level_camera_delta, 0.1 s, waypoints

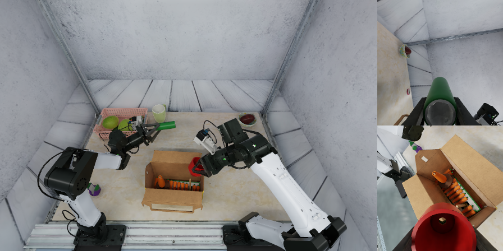R 44 585 318, -69 72 9, 56 45 70, 62. L -140 628 542, 84 -14 52, -6 -98 -17, 35. Camera 875, 0 75 66, 100 -1 0

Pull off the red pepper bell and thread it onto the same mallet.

R503518495513481484494 L500500500499500499495
